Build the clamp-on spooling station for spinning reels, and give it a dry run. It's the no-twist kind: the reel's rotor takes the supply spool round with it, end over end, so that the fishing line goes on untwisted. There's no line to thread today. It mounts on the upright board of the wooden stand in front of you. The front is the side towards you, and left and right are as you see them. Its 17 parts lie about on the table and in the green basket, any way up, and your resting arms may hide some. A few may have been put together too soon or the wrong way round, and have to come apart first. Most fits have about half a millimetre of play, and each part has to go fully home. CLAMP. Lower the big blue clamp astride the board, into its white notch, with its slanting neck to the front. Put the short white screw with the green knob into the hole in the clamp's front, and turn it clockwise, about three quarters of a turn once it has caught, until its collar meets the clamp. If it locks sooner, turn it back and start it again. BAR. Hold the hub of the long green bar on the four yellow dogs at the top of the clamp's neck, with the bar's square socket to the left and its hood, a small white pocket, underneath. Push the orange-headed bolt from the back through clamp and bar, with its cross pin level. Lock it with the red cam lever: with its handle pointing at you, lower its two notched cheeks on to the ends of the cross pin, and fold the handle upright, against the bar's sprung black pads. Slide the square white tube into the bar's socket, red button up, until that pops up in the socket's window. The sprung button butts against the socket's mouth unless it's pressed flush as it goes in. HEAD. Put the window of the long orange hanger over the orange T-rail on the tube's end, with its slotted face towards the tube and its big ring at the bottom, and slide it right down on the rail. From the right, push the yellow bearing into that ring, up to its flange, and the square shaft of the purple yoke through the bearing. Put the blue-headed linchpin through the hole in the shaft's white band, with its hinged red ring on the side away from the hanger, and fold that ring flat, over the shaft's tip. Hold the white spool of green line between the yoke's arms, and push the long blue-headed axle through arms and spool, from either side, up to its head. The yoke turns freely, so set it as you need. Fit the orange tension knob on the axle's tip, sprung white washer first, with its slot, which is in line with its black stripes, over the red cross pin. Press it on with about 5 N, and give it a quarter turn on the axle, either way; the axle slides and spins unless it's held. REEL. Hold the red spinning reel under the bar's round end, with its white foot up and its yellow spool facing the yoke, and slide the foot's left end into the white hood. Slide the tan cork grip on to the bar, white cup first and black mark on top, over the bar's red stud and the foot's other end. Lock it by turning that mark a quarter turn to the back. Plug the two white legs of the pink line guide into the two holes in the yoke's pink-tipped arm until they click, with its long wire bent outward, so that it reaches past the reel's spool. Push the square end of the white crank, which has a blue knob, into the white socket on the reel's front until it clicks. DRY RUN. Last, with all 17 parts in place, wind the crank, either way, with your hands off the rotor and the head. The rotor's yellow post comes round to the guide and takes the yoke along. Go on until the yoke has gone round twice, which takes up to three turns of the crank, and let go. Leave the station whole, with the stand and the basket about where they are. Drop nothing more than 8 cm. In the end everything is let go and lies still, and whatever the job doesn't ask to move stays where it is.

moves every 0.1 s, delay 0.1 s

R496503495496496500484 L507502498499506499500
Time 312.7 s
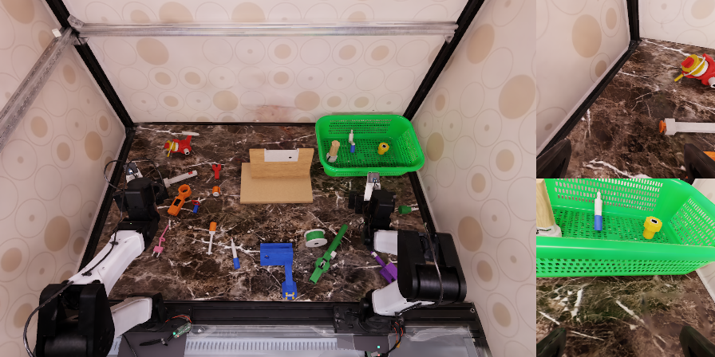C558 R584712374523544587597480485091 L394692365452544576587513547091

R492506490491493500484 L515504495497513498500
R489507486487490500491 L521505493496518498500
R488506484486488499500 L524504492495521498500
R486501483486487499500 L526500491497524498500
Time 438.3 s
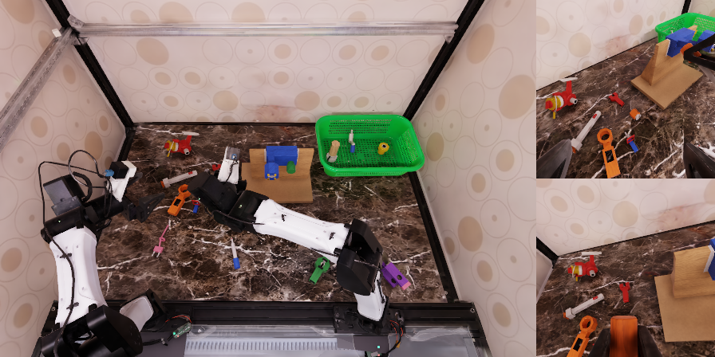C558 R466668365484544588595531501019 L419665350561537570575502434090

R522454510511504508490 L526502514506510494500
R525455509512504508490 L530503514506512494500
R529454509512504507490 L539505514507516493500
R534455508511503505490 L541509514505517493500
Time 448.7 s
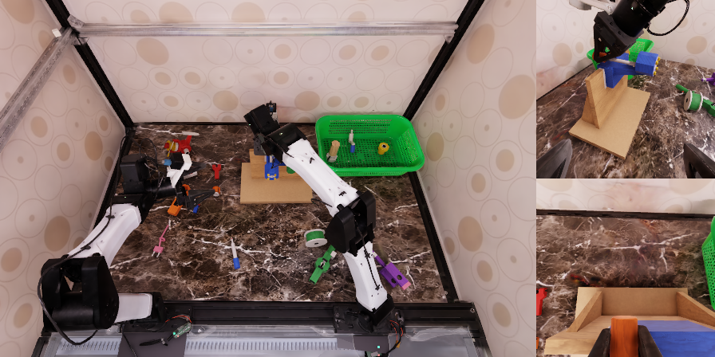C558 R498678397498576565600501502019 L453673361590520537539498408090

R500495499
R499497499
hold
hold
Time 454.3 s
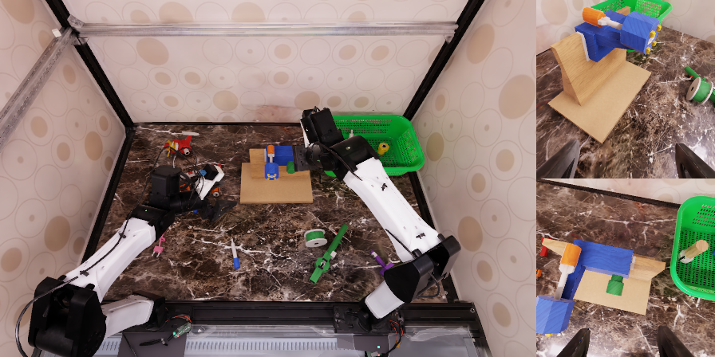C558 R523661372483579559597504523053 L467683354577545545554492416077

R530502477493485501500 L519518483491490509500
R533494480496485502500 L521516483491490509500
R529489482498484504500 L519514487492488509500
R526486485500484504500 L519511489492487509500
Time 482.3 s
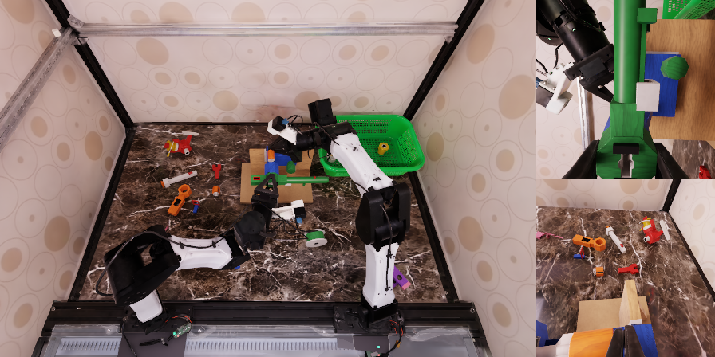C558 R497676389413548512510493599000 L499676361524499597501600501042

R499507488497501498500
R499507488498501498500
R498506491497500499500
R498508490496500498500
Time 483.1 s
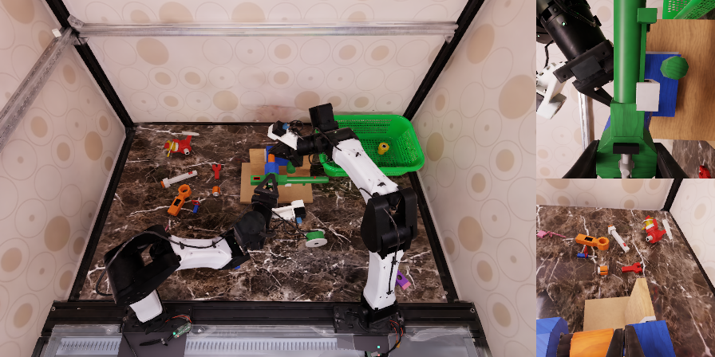C558 R497675385414549514511491599000 L499676361524499597501600501042

R498510491494499499500
R498510491494499499500
R498510491494499499500
R498509491494499499500
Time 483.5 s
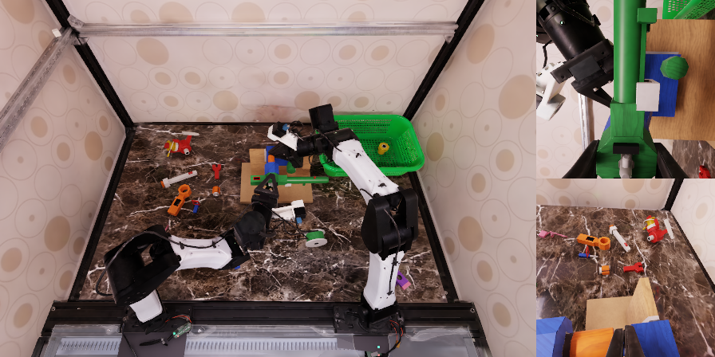C558 R497675385414549514511492599000 L499676361524499597501600501042

R498507492495498499500
R498506492495498500500
R498505493496498500500
R498505493496498500500
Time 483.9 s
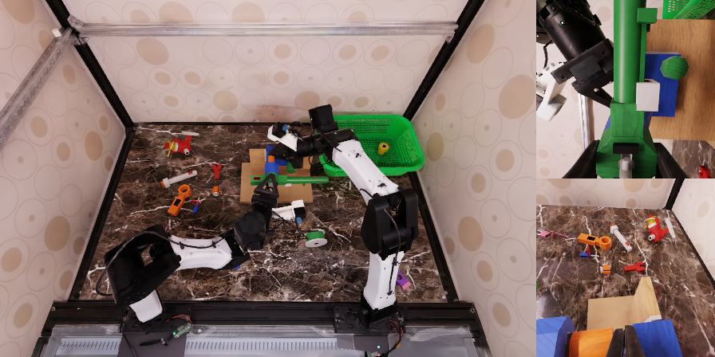C558 R497676384414549513511493599000 L499676361524499597501600501042

R498505493496498500500
R498505493496498500500
R498505494496498500500
R498504495497498500500
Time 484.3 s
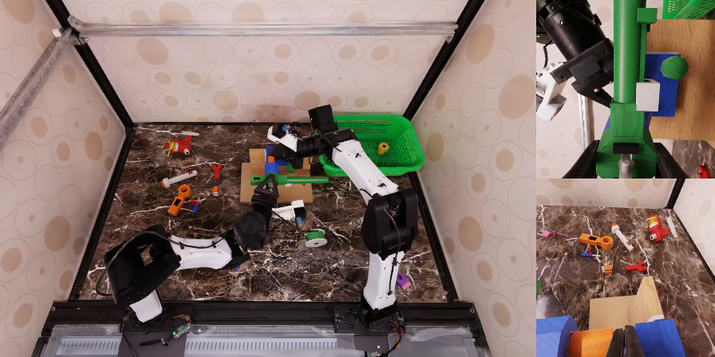C558 R497676384414550512511494599000 L499676361524499597501600501042

R498504496
R498503497
R498503497
R498503497
R498503497
R498503497
R498503498
R498503498
R498503498
R498502498
R498502498
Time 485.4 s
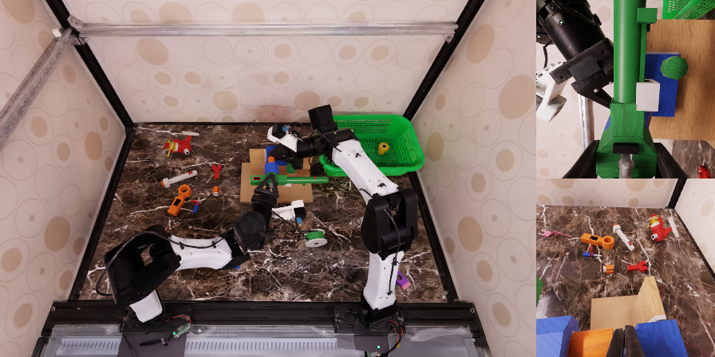C558 R497676383414550512510494599000 L499676361524499597501600501042

R499502498
R499502498
R499502498
R499502498 L502498495500501498490
R499502498 L504495491501501497490
R499502498 L503495490501501497536
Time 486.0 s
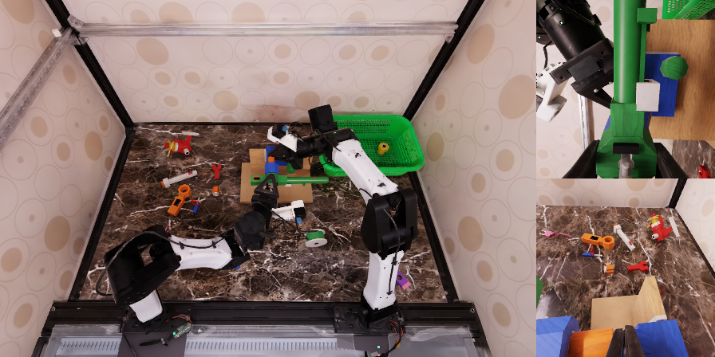C558 R497676383414550511510495599000 L499676361524499597501600501042

R498502499 L503495491501501497536
R499502499 L500495492501500497531
R498502499 L499496491
R499502499 L497499485
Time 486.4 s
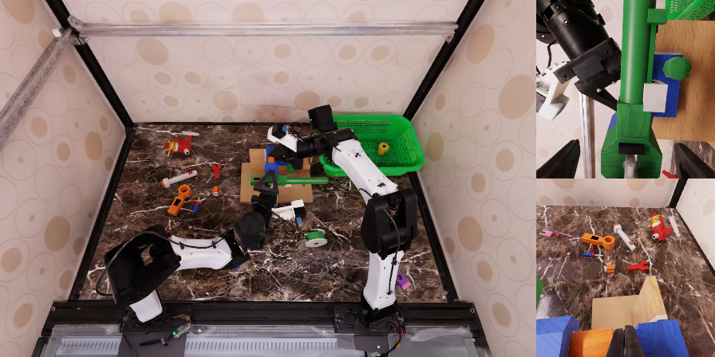C558 R497676383414550511510495599000 L499676361524497597502600502076

R499502499 L495501480500499499500
R499502499 L495501478
R499502499 L495499483
R499502499 L494498485
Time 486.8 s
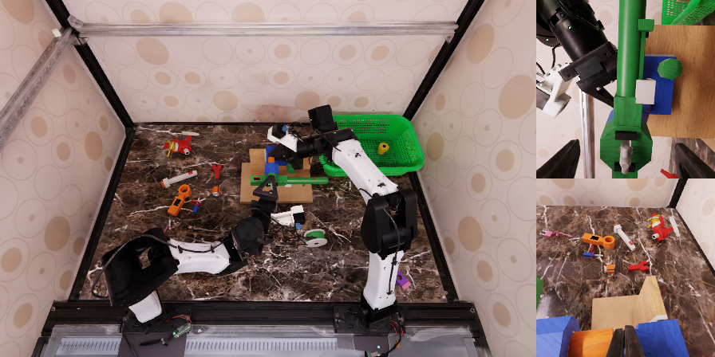C558 R497676383414550511510495599000 L499677357526498596502600502076

R499502499 L494498486
R499502499 L495498484
R498502499 L495497485
R499502499 L494499490499498501500
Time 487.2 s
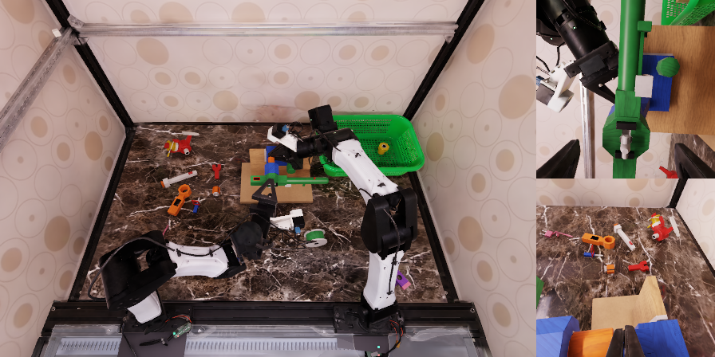C558 R497676383414550511510495599000 L498677355526497597502600502076

R499502499 L493500495499498502500
R499502499 L494501496499498503500
R499502499 L496504495499499503500
R499502499 L496504495499499503500
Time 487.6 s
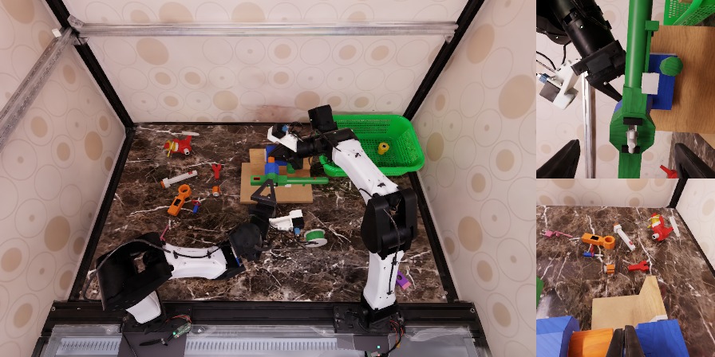C558 R497676383414550511510495599000 L497676354526497597503600502076

R499502499 L496504495499498503500
R499502499 L496503495499498503500
R499502499 L496503495499498503500
R499502499 L497503496
R498502499 L498502497
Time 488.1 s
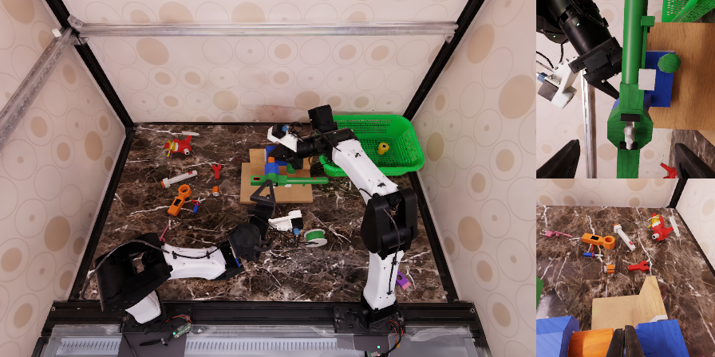C558 R497676383414550511510495599000 L496676354525498597502600502076

R499502499 L500502498
R499502499 L500502498
R499502499
R498502499
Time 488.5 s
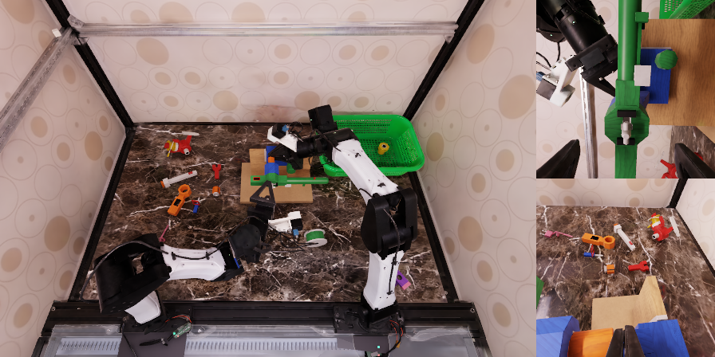C558 R497676383414550511510495599000 L496677353524499597500600501076

R499502499
R499502499
R499502499
R506499511502503500500 L492506498495500499491
R514496524505506500500 L482513496491500499491
R522494537508509499500 L474519495487501498494
R523493538509510499500 L481519497489501498500
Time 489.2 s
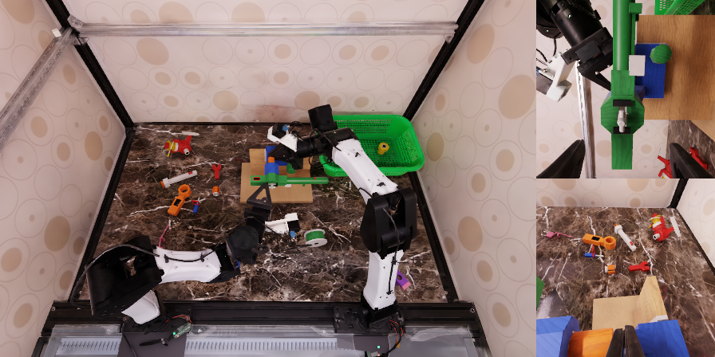C558 R497676383414550510509497599000 L493678351524503597500600497068

R528493533509511498500 L476519497487500498500
R535492527508512499500 L471520493486500498500
R539488524508513499500 L462518489484500497500
R543484521509514499500 L459517488484499495500
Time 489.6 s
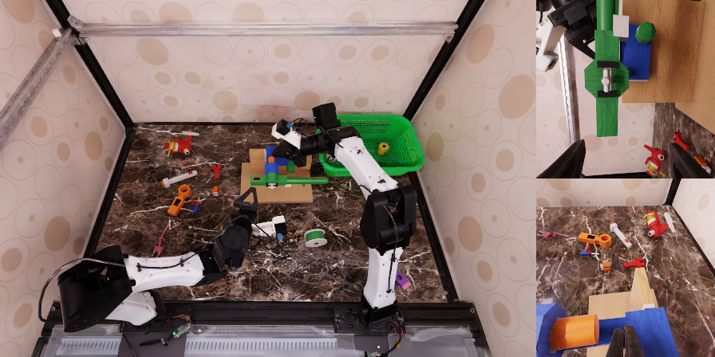C558 R501678386414550512513499599000 L484680349524512596502599487068

R536479520511512499500 L472518491486500497500
R538470518513513500500 L472521490485500498500
R541467516513514500500 L469521489484500497500
R538472516513513500500 L472517491487500497500
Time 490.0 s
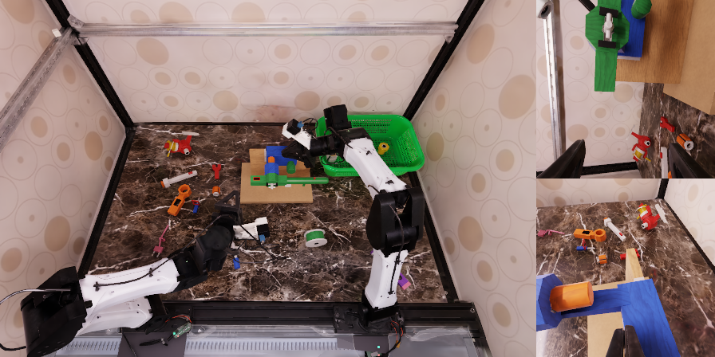C558 R508678387415550516518501598000 L473681346524521595507597477068

R542470516513514500500 L470514490487500496500
R545470514513515500500 L468517490485500496500
R551470509512517500500 L463516488484500494500
R556468507512518500500 L463514487484501493500
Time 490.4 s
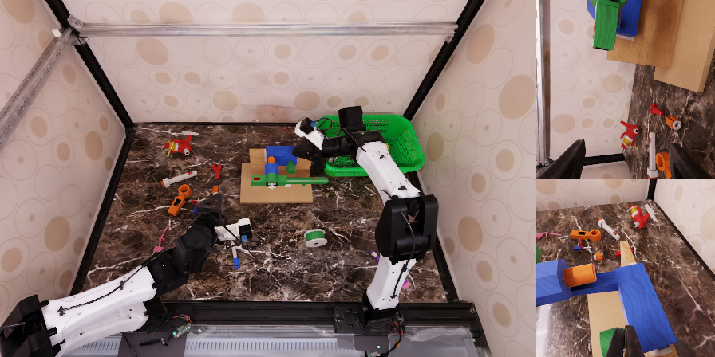C558 R517675385415548522526501597000 L461681343523528593514594469068

R556467504513519500500 L469512487484503493500
R556469502513519499500 L473511487484505493500
R543475505512516498500 L486512490487506495500
R543476503512516498500 L489506493489505494500
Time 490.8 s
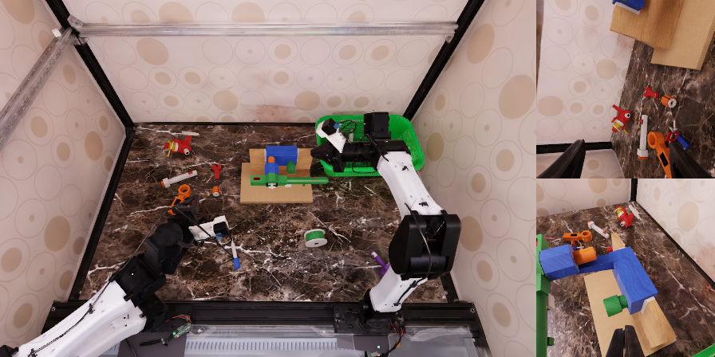C558 R530669381417546533537501593000 L448680341524533591523589461067

R546478500511517499500 L489501496489504494500
R549480496510518499500 L484494499491502493500
R553478494512520498500 L486490500494500492500
R551478491512519498500 L490492500495500492500
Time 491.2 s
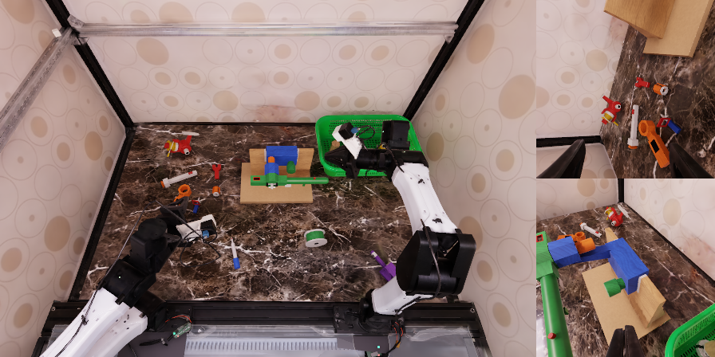C558 R540667376420544541547502588000 L441681340524540588528584454067

R549481489511519497500 L492494501495498492500
R549484487511520497500 L489492502496496491500
R548488484510521497500 L488489503497495490500
R547491482510521497500 L487489504497495490500
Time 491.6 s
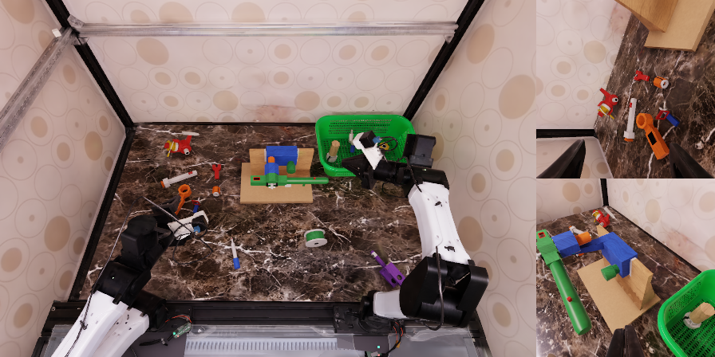C558 R551665368425541552558502581000 L436680340522542588534581452067

R546493481511522496500 L490490506497494491500
R544496480511522496500 L492491508497494491500
R543498478510522495500 L493493509497493491500
R534502477508520497500 L491495510497492491500
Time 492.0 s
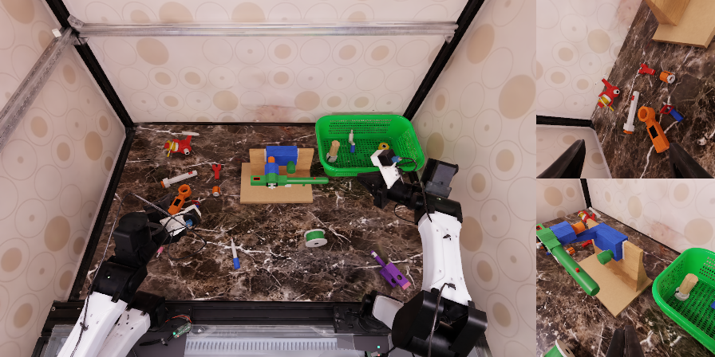C558 R560667357434539564570504571000 L431679342518543588543577453067

R524506475506517498500 L491494510497492492500
R517512472503515500500 L491491512498491492500
R516507482503512499500 L493490510499493493500
R516502494503510497500 L499497518496490491500
